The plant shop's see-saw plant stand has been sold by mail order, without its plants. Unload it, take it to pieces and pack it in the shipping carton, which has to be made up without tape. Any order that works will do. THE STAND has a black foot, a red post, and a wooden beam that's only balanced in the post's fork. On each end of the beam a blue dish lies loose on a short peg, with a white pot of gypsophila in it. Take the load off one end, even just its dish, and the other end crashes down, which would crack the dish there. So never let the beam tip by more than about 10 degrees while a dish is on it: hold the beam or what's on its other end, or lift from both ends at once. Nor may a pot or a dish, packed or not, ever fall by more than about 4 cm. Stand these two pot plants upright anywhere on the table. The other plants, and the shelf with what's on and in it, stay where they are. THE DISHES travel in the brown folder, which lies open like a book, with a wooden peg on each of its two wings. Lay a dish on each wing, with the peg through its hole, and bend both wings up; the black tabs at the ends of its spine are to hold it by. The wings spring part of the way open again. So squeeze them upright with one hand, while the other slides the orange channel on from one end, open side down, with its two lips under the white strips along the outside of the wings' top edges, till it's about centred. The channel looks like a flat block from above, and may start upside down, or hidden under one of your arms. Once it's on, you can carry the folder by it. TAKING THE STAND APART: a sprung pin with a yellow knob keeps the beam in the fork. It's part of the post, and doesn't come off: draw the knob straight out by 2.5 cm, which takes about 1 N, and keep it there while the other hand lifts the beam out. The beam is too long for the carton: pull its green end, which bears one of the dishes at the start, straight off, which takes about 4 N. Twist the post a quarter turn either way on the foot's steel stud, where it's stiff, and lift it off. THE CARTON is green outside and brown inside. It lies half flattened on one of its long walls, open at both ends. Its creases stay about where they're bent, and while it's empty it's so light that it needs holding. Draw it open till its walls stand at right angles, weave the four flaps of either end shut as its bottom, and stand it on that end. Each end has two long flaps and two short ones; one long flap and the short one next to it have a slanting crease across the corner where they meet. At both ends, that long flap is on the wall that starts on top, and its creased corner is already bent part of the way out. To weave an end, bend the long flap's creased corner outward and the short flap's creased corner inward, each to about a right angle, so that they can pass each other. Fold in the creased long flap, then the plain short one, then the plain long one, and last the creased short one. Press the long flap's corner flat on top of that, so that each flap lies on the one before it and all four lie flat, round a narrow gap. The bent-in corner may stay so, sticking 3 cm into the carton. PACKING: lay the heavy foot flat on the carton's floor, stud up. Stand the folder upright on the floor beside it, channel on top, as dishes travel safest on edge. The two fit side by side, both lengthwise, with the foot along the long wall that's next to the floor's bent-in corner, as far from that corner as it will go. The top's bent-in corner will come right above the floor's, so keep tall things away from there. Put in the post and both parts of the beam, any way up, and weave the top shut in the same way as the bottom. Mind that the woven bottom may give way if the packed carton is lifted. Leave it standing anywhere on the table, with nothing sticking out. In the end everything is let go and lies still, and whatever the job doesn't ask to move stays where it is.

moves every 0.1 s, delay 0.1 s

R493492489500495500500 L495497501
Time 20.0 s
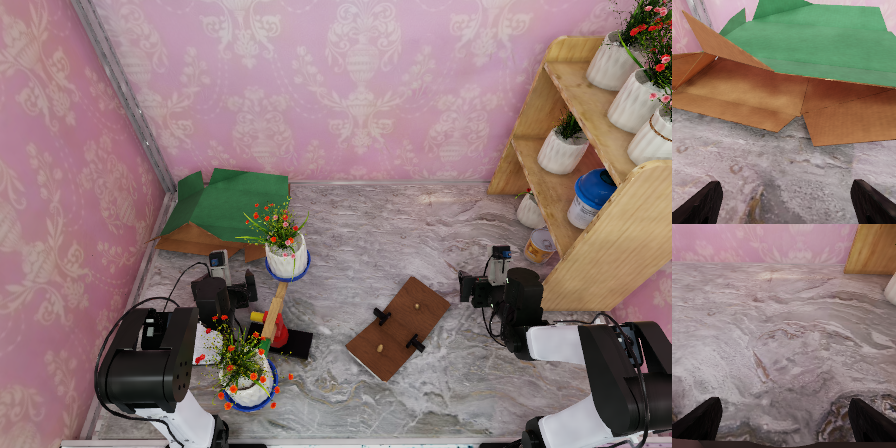C551 R587705380491546588600503509093 L435707380487538591599501514093

R487484478501490500500 L490494501500499498500
R481475469502485500500 L487491502
R474474467502483500500 L486486503501500497500
R469481467500482499500 L488482505502501497500
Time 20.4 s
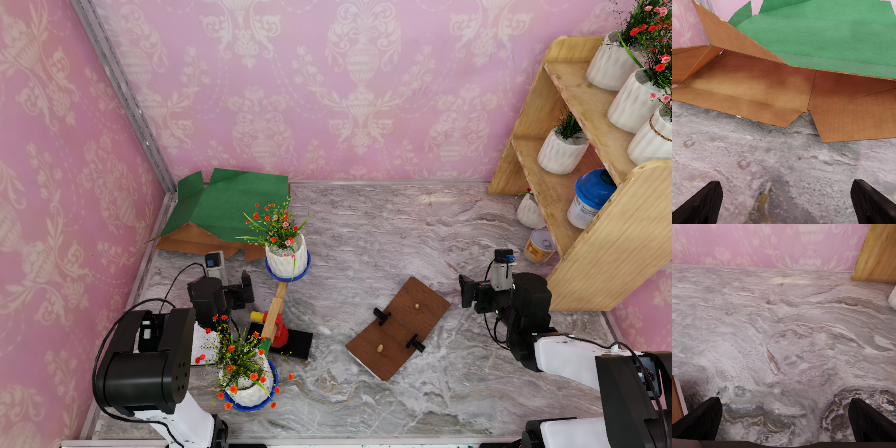C551 R584699374484543589599503516093 L432708380486541590599501515093

R466490465497481499500 L490481506502502497500
R475500473495486499500 L494485506501502498500
R475501474496487499500 L500484503501506499500
R471501473496487499500 L506482500501510499500
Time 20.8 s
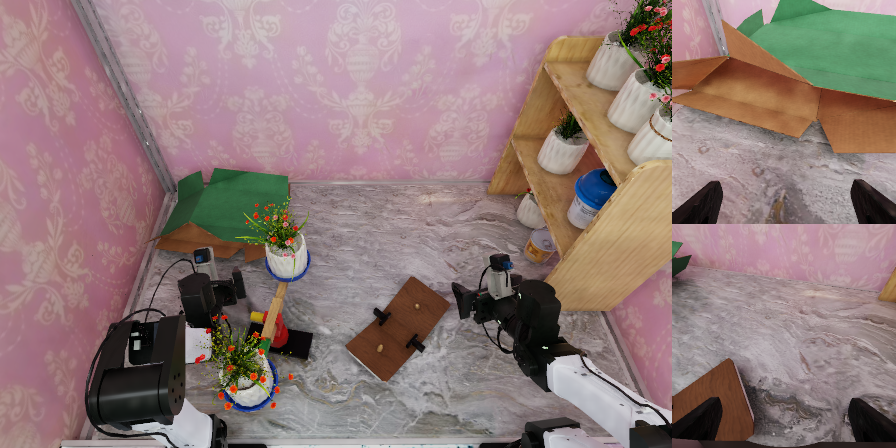C551 R576692366471541586595502531093 L428705380487541590599498515093

R464496469498485499500 L507478499502513500500
R475495477499489499500 L507481501503511500500
R475497478499490499500 L509481499502513500500
R473500477498490499500 L512479497502516501500
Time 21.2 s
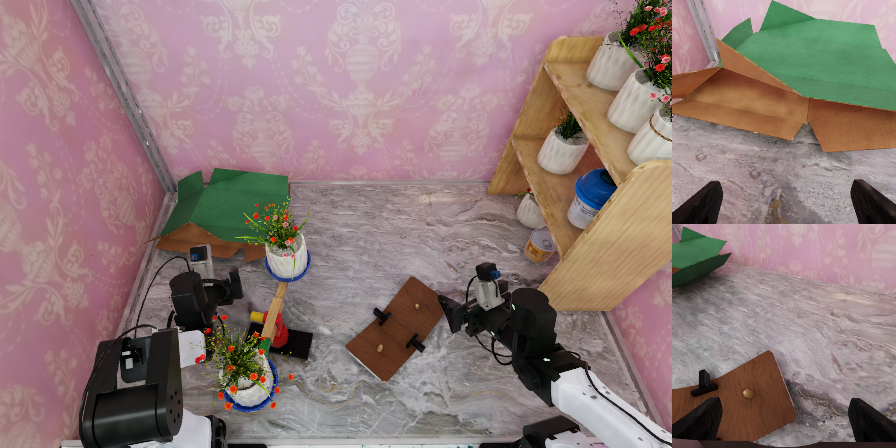C551 R565689358459541581589502545093 L430701379496540591600496506093

R466497473498488499500 L513472495503518501500
R477497481499492500500 L512475498503515501500
R479497484499494500500 L513477496502516501500
R475496484499494500500 L514479493501517501500
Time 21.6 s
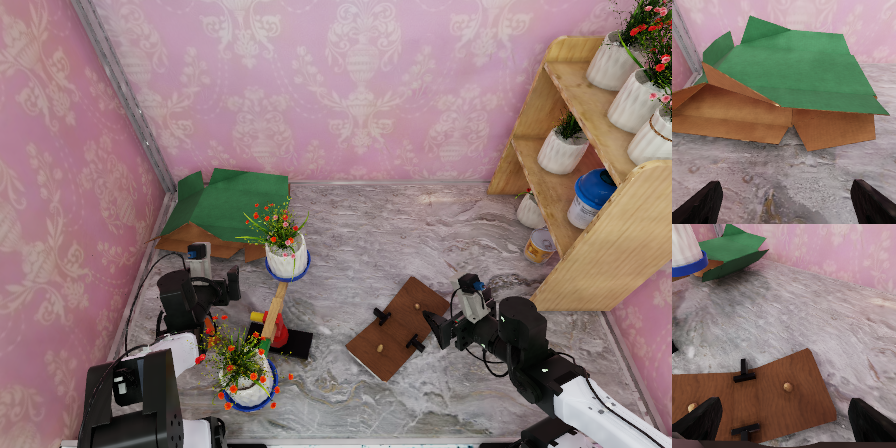C551 R555688350448542574582502557093 L432695377508539592600496493093

R467492479500492501500 L513474491501519501500
R477490486501495501500 L512476494502515501500
R478486490502496502500 L513476493502516501500
R474484490503496502500 L515478490501518500500
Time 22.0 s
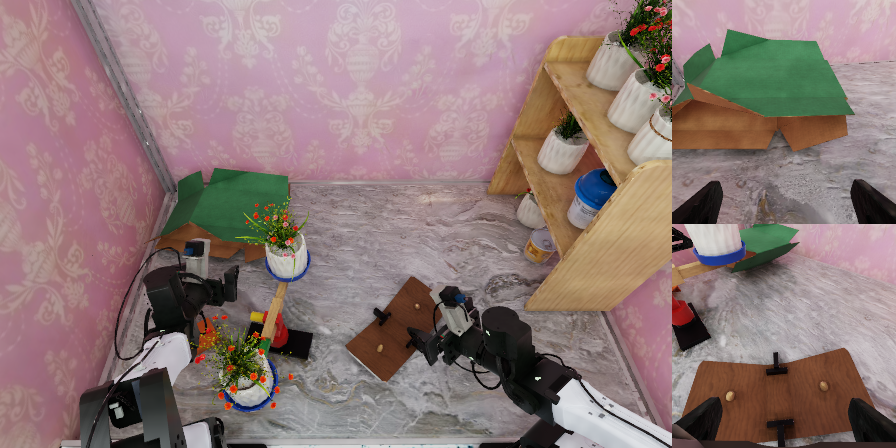C551 R546689343440544567575502566093 L434690375518538591598497481093

R465481486503493503500 L514474489501519500500
R473483491503495503500 L512476492502515501500
R474481494504497504500 L515477491502517501500
R470479493504496505500 L516479488502518500500
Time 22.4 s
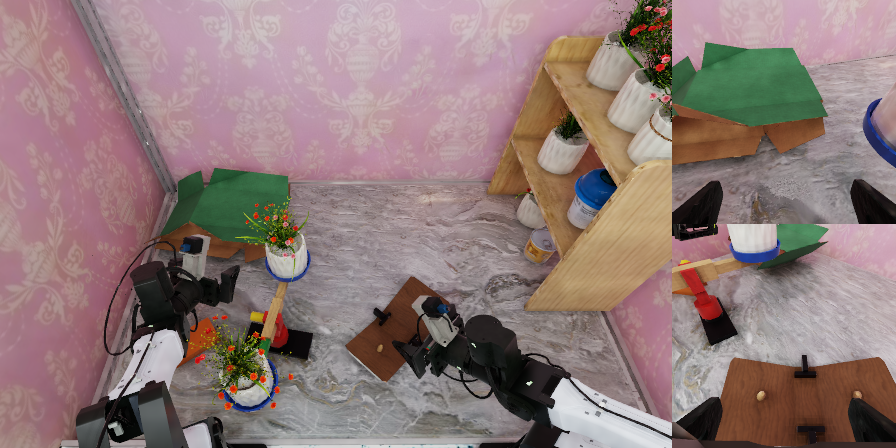C551 R537689337435545561569501573093 L436684373530538587595497468093

R461477488504493505500 L515475488502519500500
R470477494504496506500 L513477490503515500500
R470476495504497506500 L515477490503516500500
R467477493504496506500 L517479489502518500500
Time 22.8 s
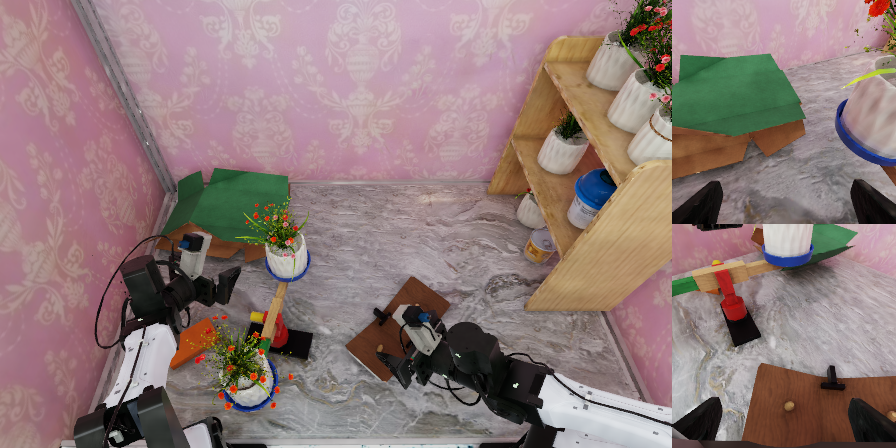C551 R527688332429545555562501579093 L440680370543537582589497455093

R459476488504493506500 L517477489502519500500
R469478493504495507500 L514481491503516500500
R469477493504496507500 L516488491501516499500
R466477491503495507500 L518492490500517498500
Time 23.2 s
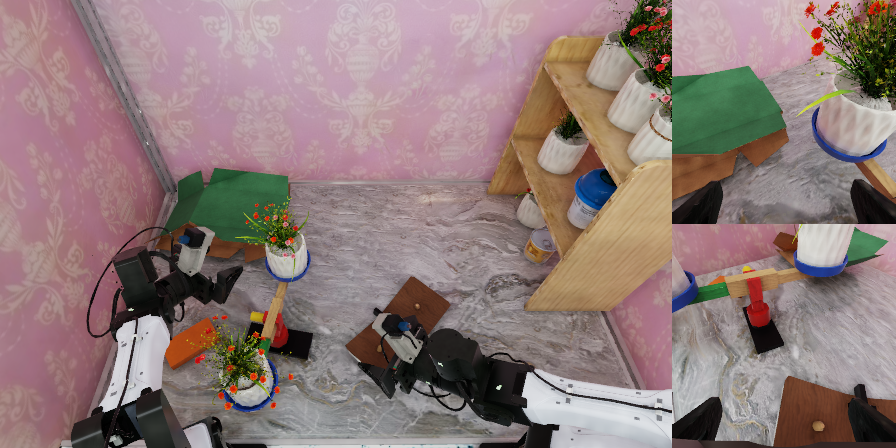C551 R517687327425544549555500584093 L443674369553536577583499444093

R456476486503492507500 L520488492501519499500
R467477492503495507500 L516487493502515499500
R468477492503495507500 L519490494502516498500
R465477489503494507500 L523495494501517498500
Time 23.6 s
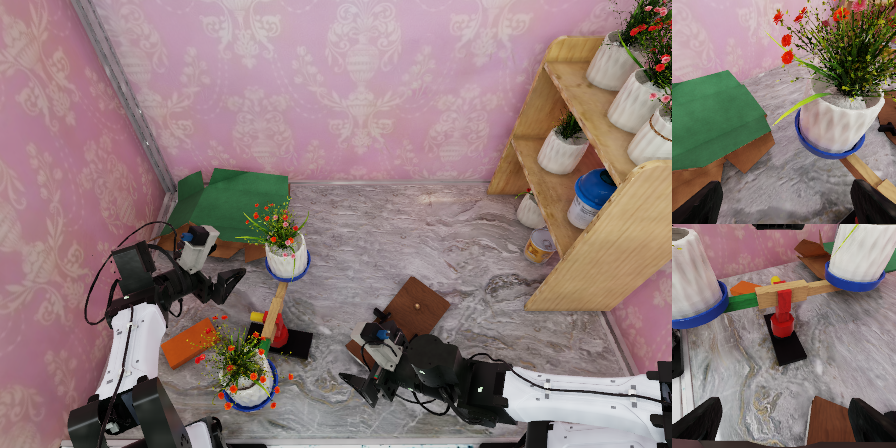C551 R507685322420543543547500588093 L446673368562537570575499434093

R457476484503491507500 L527496496501520498500
R467479489502494506500 L521494496502516498500
R467479488502493506500 L522496497503516498500
R464478485502491506500 L526500499503517497500
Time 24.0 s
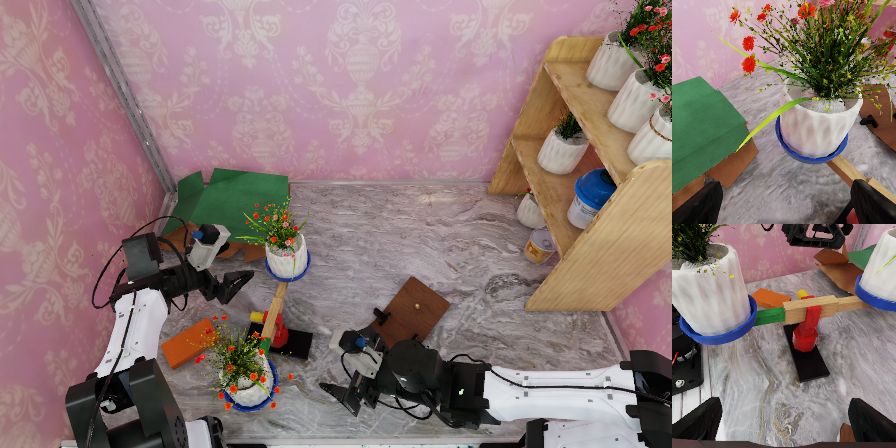C551 R498683318417541537540500592093 L451674368571537560565499424093

R459478481502490506500 L529502501502518497500
R467480484502491506500 L523500501502515497500
R472481486502492506500 L514494499503510497500
R475482488502492505500 L508490497503506497500
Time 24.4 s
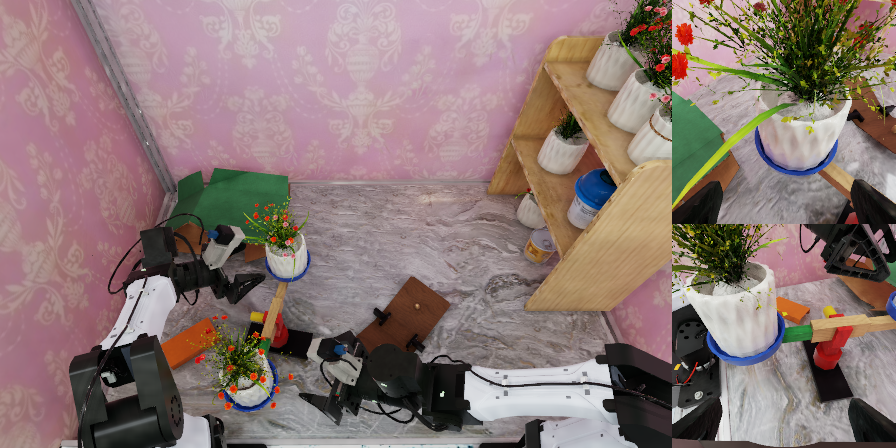C551 R488681313413540529533501595093 L458678370579537549553499416093

R474482487502492505500 L506490496502504497500
R476482487502493505500 L506490497502504497500
R480484489502494505500 L506490497501504497500
R482485491502495504500 L506490497501504497500
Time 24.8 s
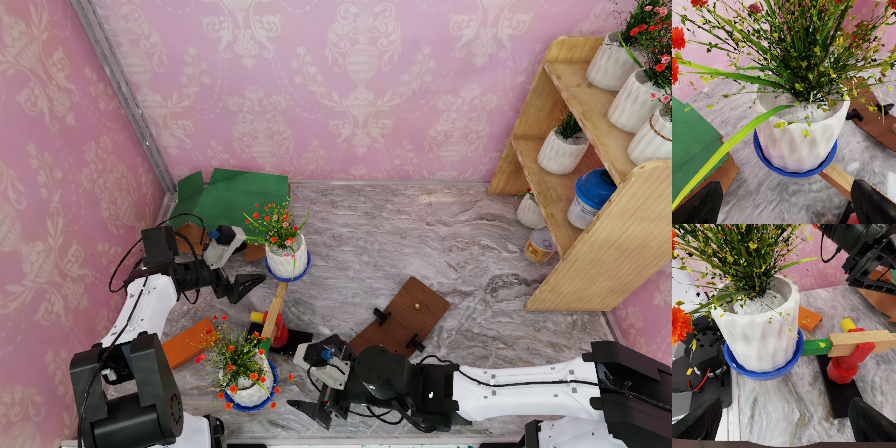C551 R483680310411539525527501596093 L458678369579537549553500415093

R484485493502495504500 L505490497501504497500
R484485493502495504500 L505491497501503497500
R485487492502495504500 L505491497501503497500
R485488492501496504500 L505491497501503496500
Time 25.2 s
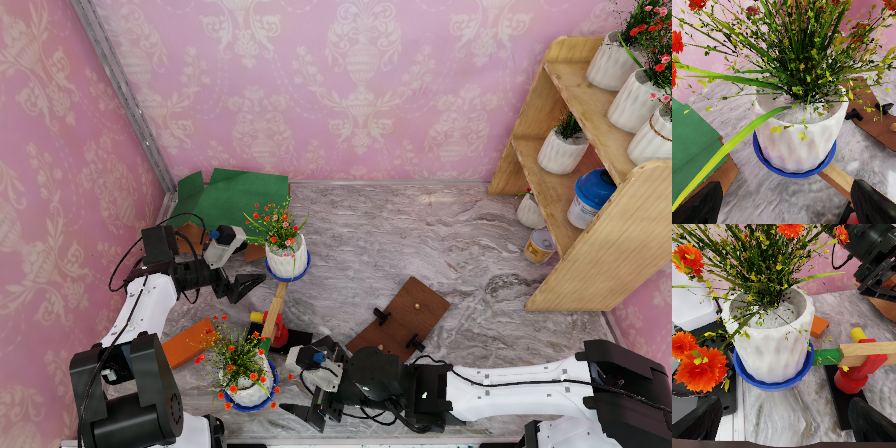C551 R480678308410538522524500597093 L458677369579537549553500415093

R488488493501496504500 L505491497501503496500
R490487495501497504500 L505491497501503496500
R491487497501498504500 L505491497501503496500
R491486497501498504500 L505491497501503497500
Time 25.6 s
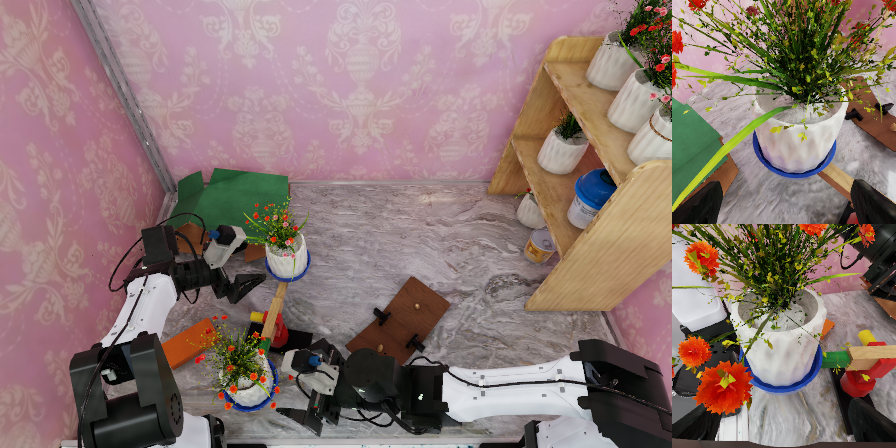C551 R479679307410538521523500597093 L458677369579537549552500415093

R492487497501498504500 L504492497501503497500
R492488497501498504500 L503493498
R493489497501498503500 L503494499
R493489497501498503500 L502495499
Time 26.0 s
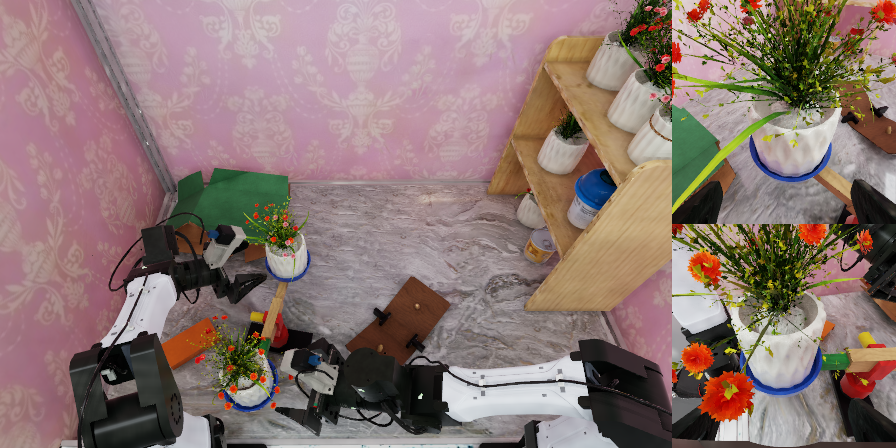C551 R478678307410538521523501597093 L459676369581535548551499414093

R493489497501498503500 L502496499
R493489497501498503500 L502496499
R493489497501498503500 L502496499
R494491498501499503500 L502496499
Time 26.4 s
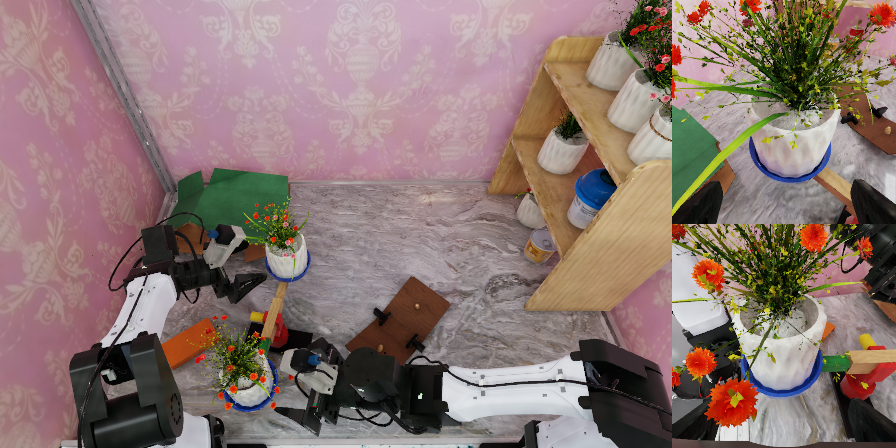C551 R477677307409536520522501598093 L459676369581535548551499414093

R496495499 L502496499
R498499499 L502496499
R498498500 L502496499
R498498500 L502497499
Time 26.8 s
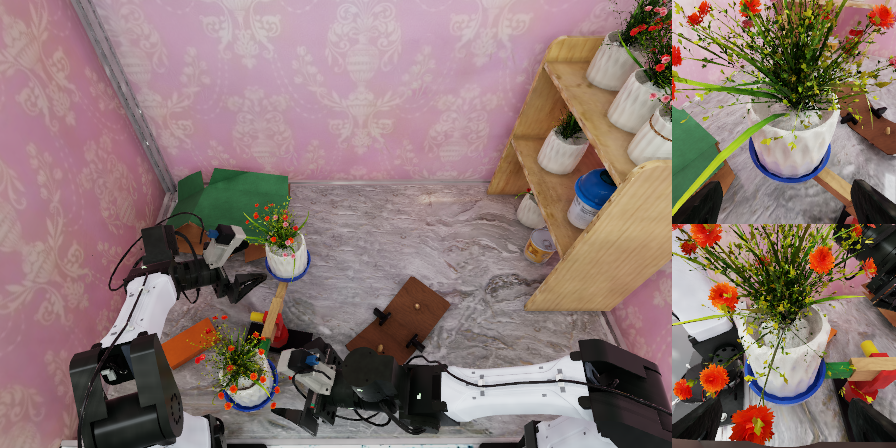C551 R477676306409536520521500598093 L459676369581535547551499414093

R498498501 L501498499
R499498501
R499497501
R499497501
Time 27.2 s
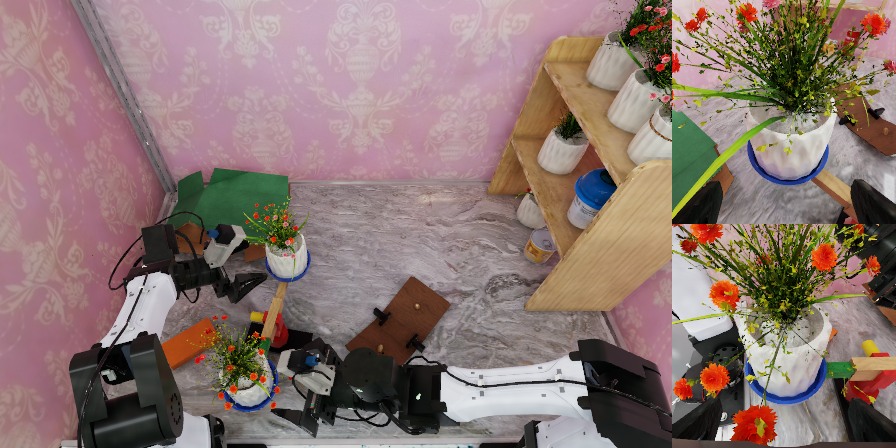C551 R477676306409536520521500598093 L459675369581534547550499413093

R499497501
R499497501
R499497501
R499497501
R499497501
R499498501
R499498501
R490499503 L508501505
R481500505 L517502509
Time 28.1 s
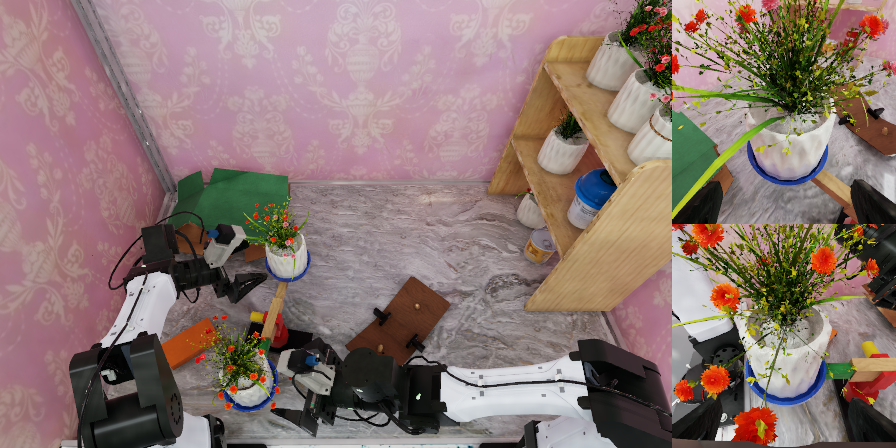C551 R476676306409536520521500598093 L460675369582534547550500413093

R474501507 L524504513
R474502507 L524508515
R477501507 L519512515498495501500
R480500507 L514512516498494501500
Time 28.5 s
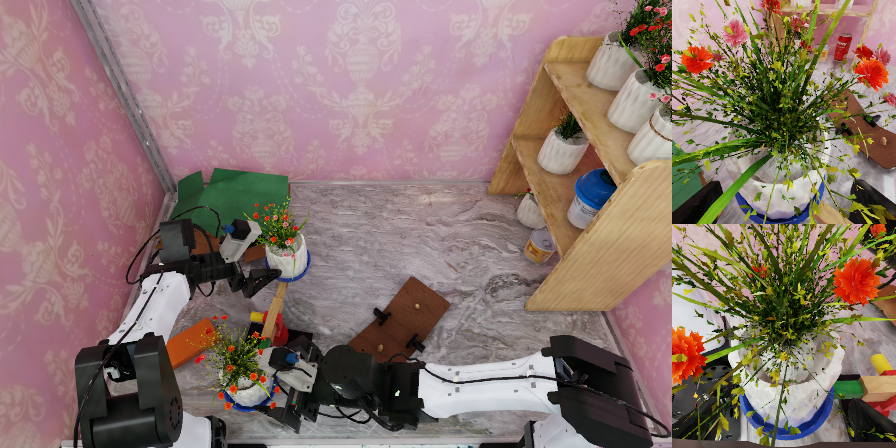C551 R469677308409536520521500598093 L468674371584532543545501411093

R483500506 L510513515498494502500
R489500505 L505513512497494502500
R491500505 L504513511497494502500
R492500505 L503513509497495501500
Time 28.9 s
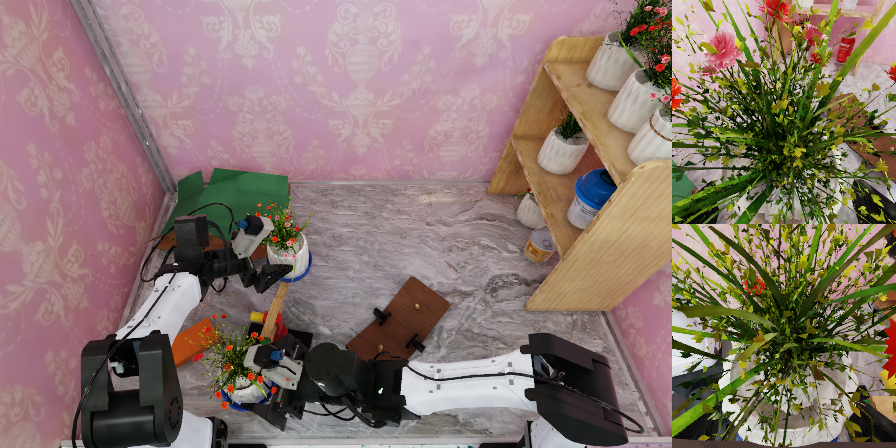C551 R463677309409535519521500598093 L473674374584532544546501411093

R491500505 L504514509497495501500
R492502505 L504514508497495502500
R492503505 L505514508497495502500
R492503505 L505513508498496502500
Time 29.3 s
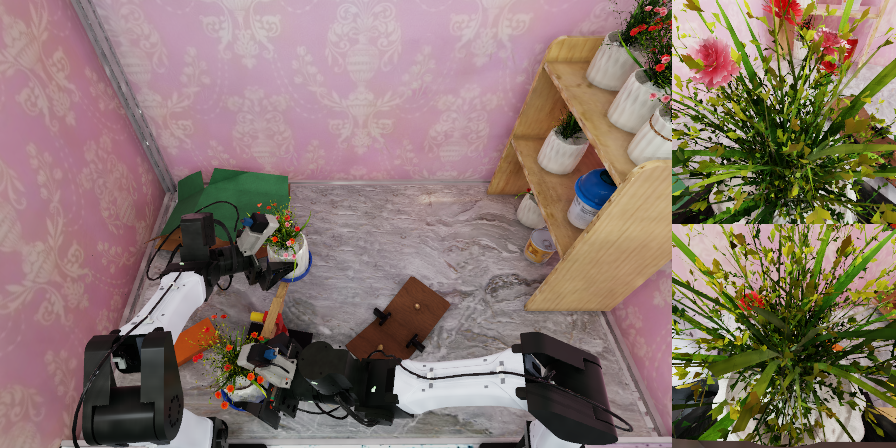C551 R460677309408535519521500598093 L475674375584532545547501412093

R494502505 L503513507498496501500
R497502504 L500513506498496501500
R500502504 L498512505498496502500
R500503504 L497512504498496502500
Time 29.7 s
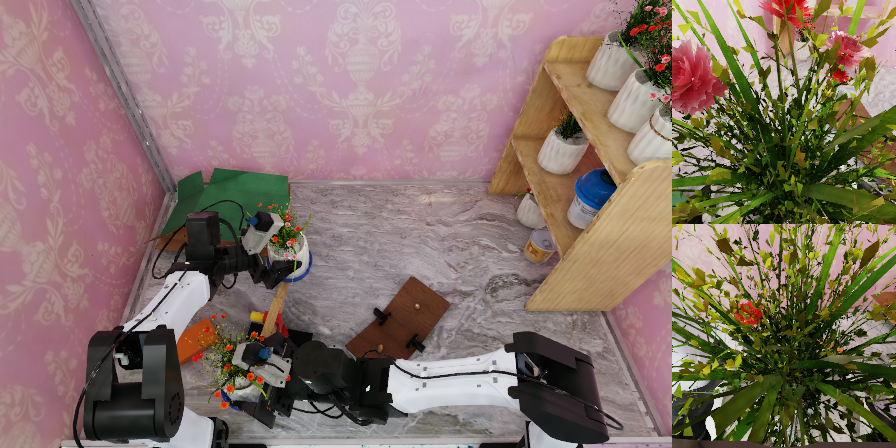C551 R459677310408534519521500598093 L477675376584532545547501412093

R500503504 L497512503497496502500
R500503504 L497512503497496502500
R500503504 L497512503497496502500
R500503504 L497512503497496502500
R500502502 L497512503497496502500
L497512503497496502500
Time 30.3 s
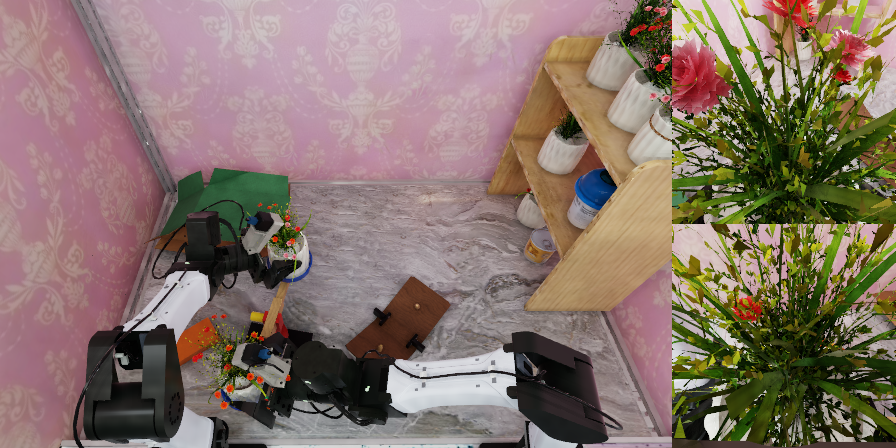C551 R459678309408535519521500598093 L477675376583532545547501412093

L498511502498497501500
L499508501
L500504501
hold
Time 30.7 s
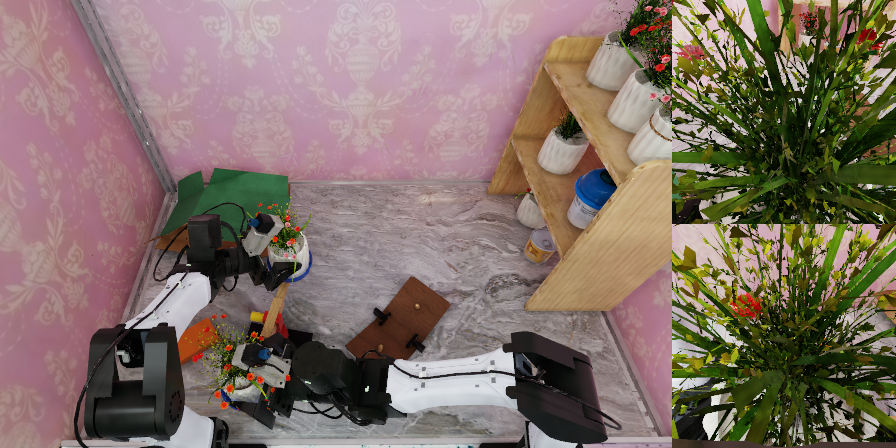C551 R459678309408535519521500598093 L476678377582535546550499413093

hold
hold
hold
R500500501500500500495 L500501500500500500495
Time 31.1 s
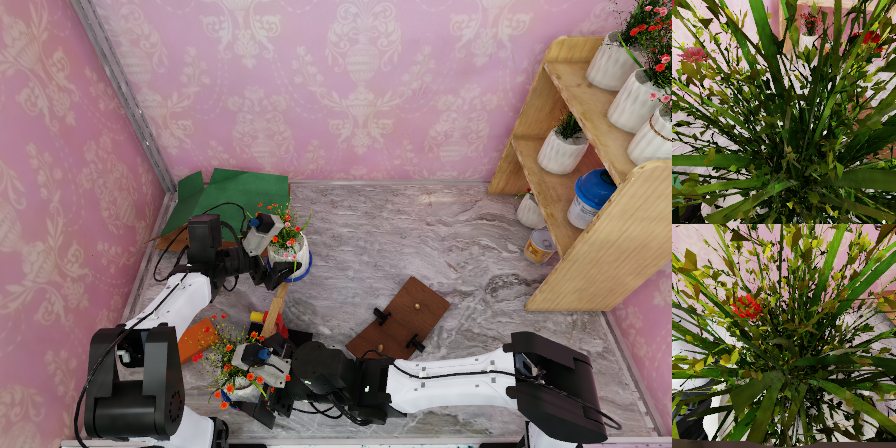C551 R458678309408535519521500598093 L476678377582534547550500413093

R500500501500500500495 L500500500500500500495
R500500501500500500490 L500500500500500500490
R501500501500500500490 L500500500500500500490
R500500500500500500490 L499500501500500500490
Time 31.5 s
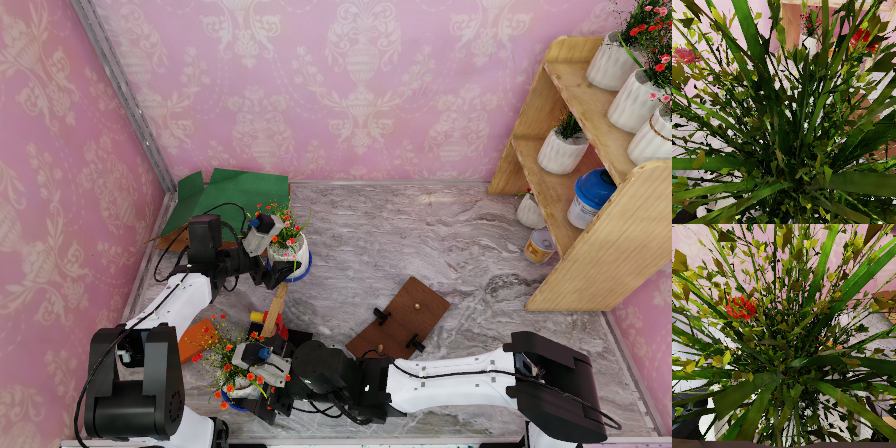C551 R459678310408535519521500598084 L476678377582534547550500413088

R500500499500500500490 L499500500500500500495
R500500499500500500495 L499500500500500500495
R500500499500500500495 L499500500500500500495
R500500500500500500495 L499500500500500500505
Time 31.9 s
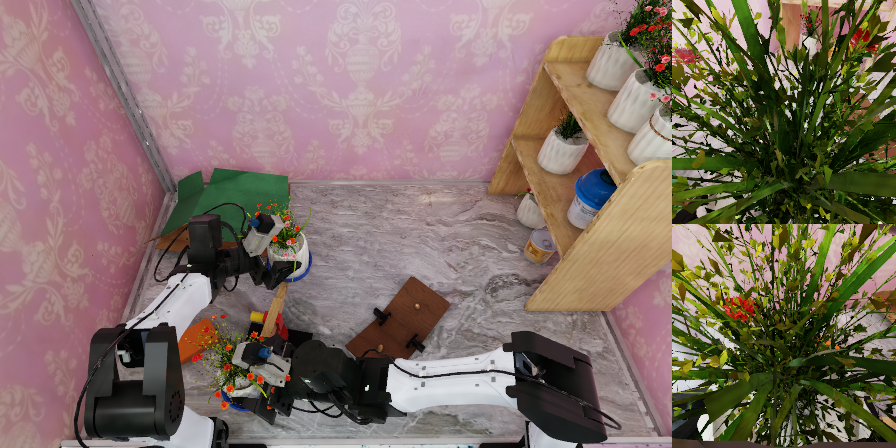C551 R459678310408535519521500598083 L476678377582534547550500413088

R500500500500500500505
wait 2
R499489500501500503500 L500493501502500500500
R497478501501500506500 L501487502504501499500
R496466501502500508500 L502477502505501499500
R495453501502500510500 L502468502507502499500
R497452501502500508500 L501463502506501499500
R499453501502500507500 L501458503506501499500
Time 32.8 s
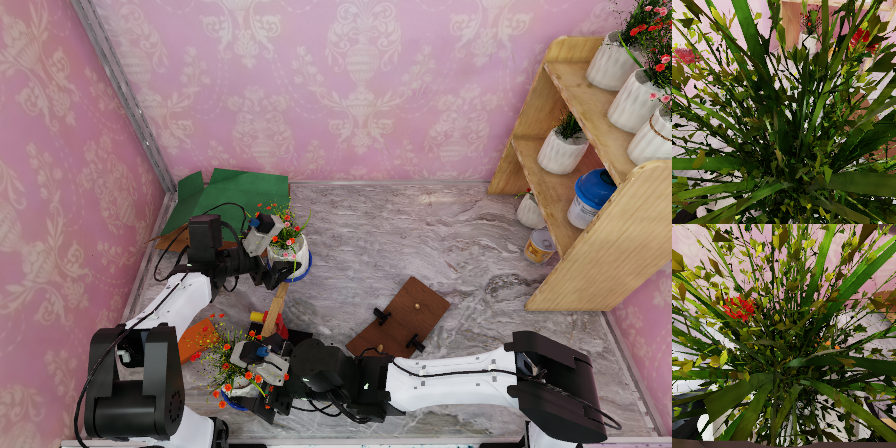C551 R458677310409536519521500598083 L476678377582535546550498413088

R501452500501500506500 L501453502506501500500
R503450500501500505500 L501450501506500500500
R504445500501500505500 L500448499506500500500
R504441500501500506500 L501448498505500500500
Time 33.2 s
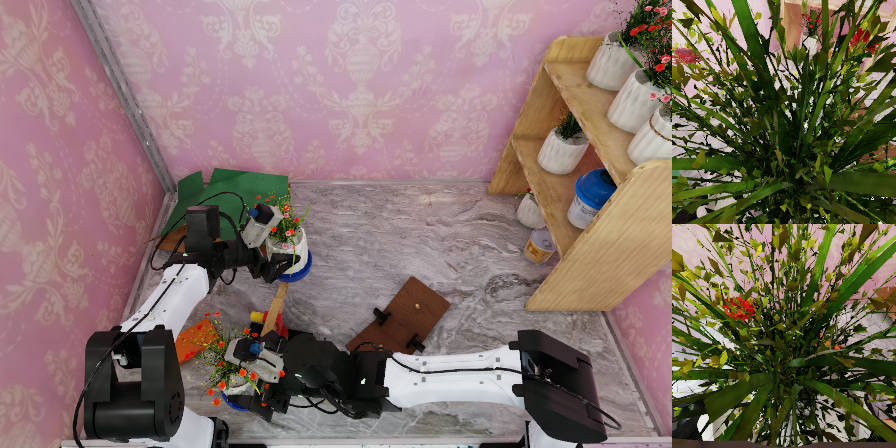C551 R458675310411541519521500598083 L476673378581537546551496414088

R504444499502500508500 L501456497505501499500
R504450499502500509500 L502464497506501499500
R504457500502500509500 L502471497507502499500
R503459501502501510500 L502472498508502499500
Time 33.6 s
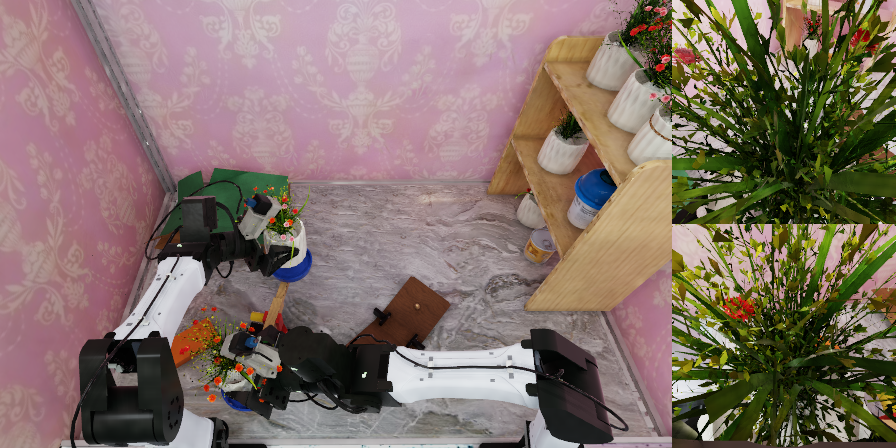C551 R458672310412544519521500598083 L476668378580539545552494415088

R501456501502501511500 L502470499509502499500
R500454501502500512500 L502469500510502499500
R500454502503501512500 L502469500510502499500
R500453501503501513500 L502468501511502499500
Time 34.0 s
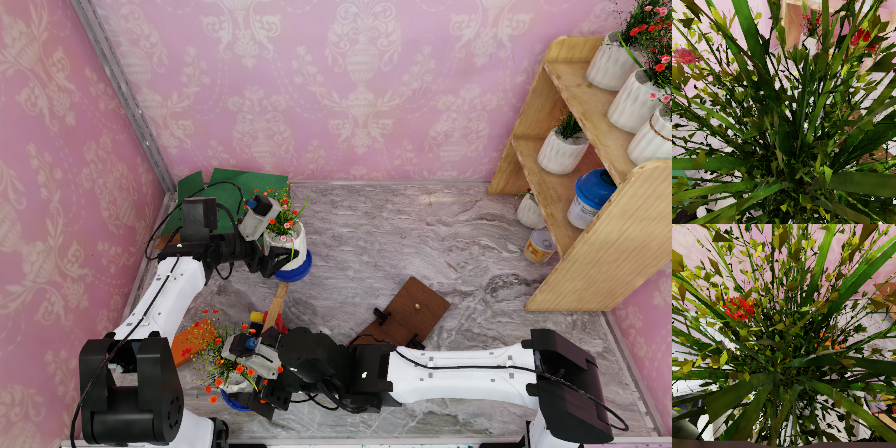C551 R459673310413546518521500598083 L476669377580540545552492415088

R500452501503500513500 L502468501511502499500
R500453502503501513500 L502468501511502499500
R500453502503501513500 L502468501511502499500
R500452501503501513500 L502468501511502499500
R500452502503501513500 L502468501511502499500
R500453502503501513500 L502470500510502499500
R500453502503501513500 L502477499508502499500
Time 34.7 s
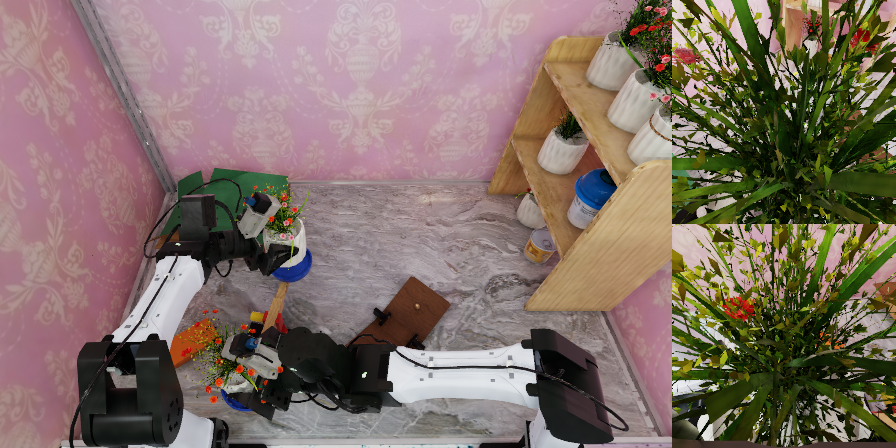C551 R459673310413546518521500598083 L476664377580538547552496414088

R500452502503501513500 L502488499505502499500
R500453502503501513500 L502496500502502498500
R500453502503501513500 L502498500
R500453502503501513500 L502498500
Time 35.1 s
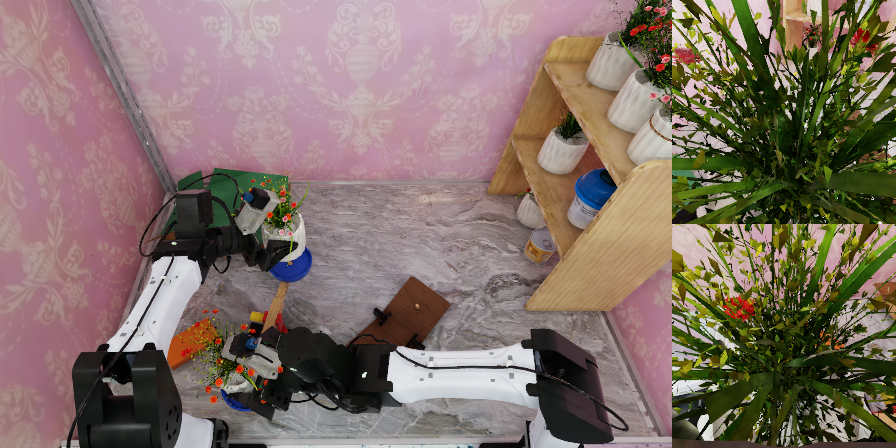C551 R459673310413546518520500598083 L476661377580536548552499414088

R500452502503501513500 L503498500
R500453502503501513500 L503498500
R500455502502501512500 L502498500
R499460502502501511500 L502499500
R498462502502501511500 L502499499
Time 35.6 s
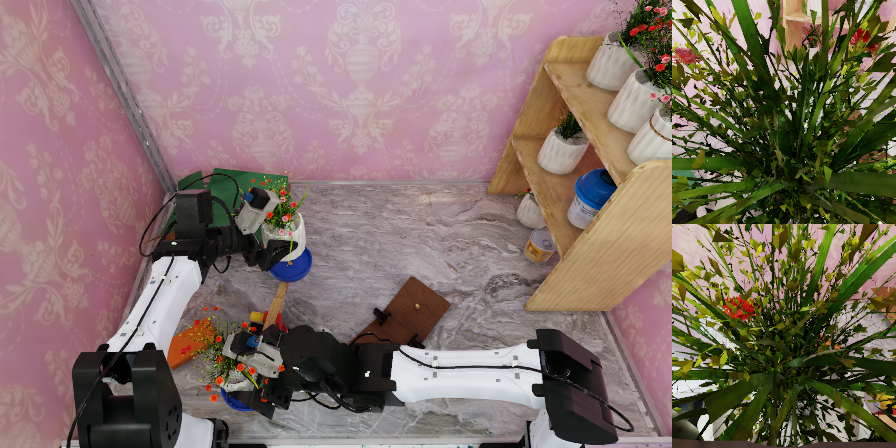C551 R459670310412544518521500598083 L476661377580536548552499414088

R499464501502501511500 L503499499
R499464502502501510500 L503499499
R499464502502500510500 L502499499
R499464501502500510500 L502499499
R499464501502501510500 L502499499
R499464501502500510500 L503499499
R499464502502501510500 L503499499
R499464502502501510500 L502499499
R499464501502500510500 L502499499
R499464501502501510500 L502499499
R499465501502501510500 L503499499
R499465501502501510500 L503499499
R499464502502501510500 L502499499
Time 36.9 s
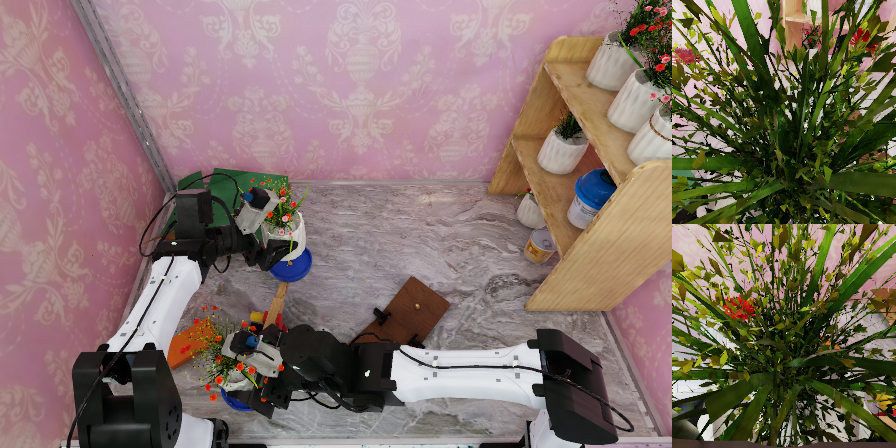C551 R459670310412544518521500598083 L476661377580536548551499414088

R499465501502500510500
R499465501502500510500
R499465501502501510500
R499465501502501510500 L502501499
R499465502502501510500
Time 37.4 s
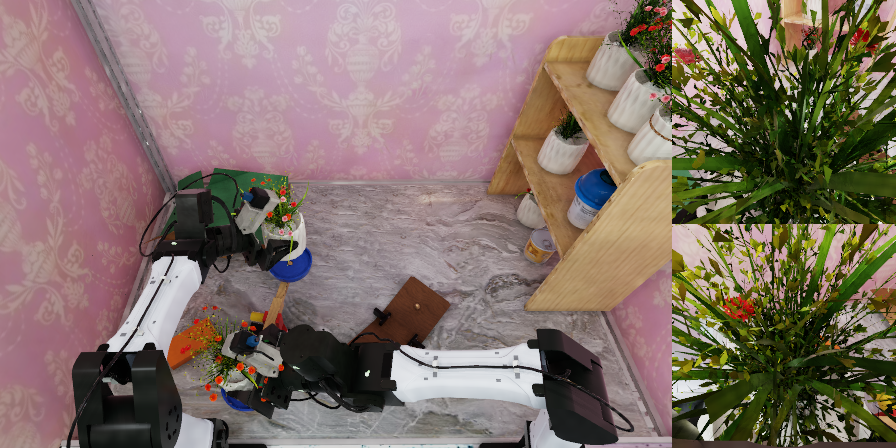C551 R459670310412544518521500598083 L476660377581535547551500414088

R499465501502500510500 L501502500
R499465501502500510500 L500503500
R499464502502501510500 L500503500
R499464501502501510500 L501503500
R499464501502501510500 L501503500
R499465502502501510500 L500503500
R499465501502500510500 L500503500
R499465501502500510500 L500503500
R499465501502501510500 L501503500
R499464501502501510500 L500503500
R499463502502501510500 L500503500
R499464501502501510500 L500503500
R499465501502500510500 L501503500
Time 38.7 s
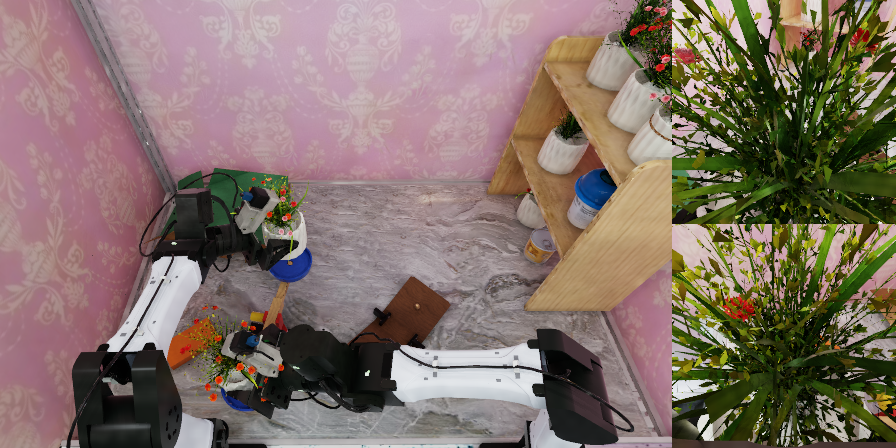C551 R459670310412544519521500598083 L476660377581534547550500413088

R499466501502500510500 L501503500
R499466501502500510500 L500503500
R500466501502501510500 L500503500
R499466501502501510500 L500503500
R499466501502501510500 L500503500
R500466501502501510500 L500503500
R500466501502500510500 L500503500
R499466501502500510500 L500503500
R500466501502501510500 L500503500
R499466501502501510500 L500503500
R500466501502501510500 L500503500
R500466501502500510500 L500503500
R500466501502500510500 L500503500
R499466501502501510500 L500503500
R499466501502501510500 L500503500
R500466501502501510500 L500502500
